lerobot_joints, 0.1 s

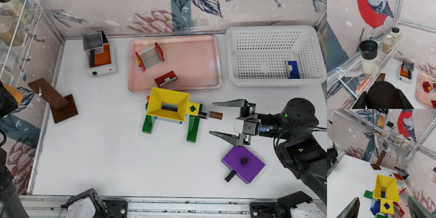R joints 19 57 35 16 -61 -33, 220 -75 306, 18 98 -4, 88 -14 46, 70. L joints 26 59 98 -59 -4 -6, 236 429 478, 82 47 -34, 52 -85 8, 41. Camera -11 7 905, 40 8 -91, 2 -100 -8
{"right_j1.pos": 19.5, "right_j2.pos": 56.9, "right_j3.pos": 35.0, "right_j4.pos": 16.4, "right_j5.pos": -60.6, "right_j6.pos": -32.7, "right_grip.pos": 74, "left_j1.pos": 26.3, "left_j2.pos": 58.9, "left_j3.pos": 97.7, "left_j4.pos": -58.6, "left_j5.pos": -3.8, "left_j6.pos": -6.3, "left_grip.pos": 43}

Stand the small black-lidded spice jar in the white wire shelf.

{"right_j1.pos": 19.6, "right_j2.pos": 56.8, "right_j3.pos": 34.6, "right_j4.pos": 15.3, "right_j5.pos": -60.5, "right_j6.pos": -32.6, "right_grip.pos": 75, "left_j1.pos": 27.7, "left_j2.pos": 61.5, "left_j3.pos": 100.6, "left_j4.pos": -61.8, "left_j5.pos": -5.2, "left_j6.pos": -4.8, "left_grip.pos": 0}
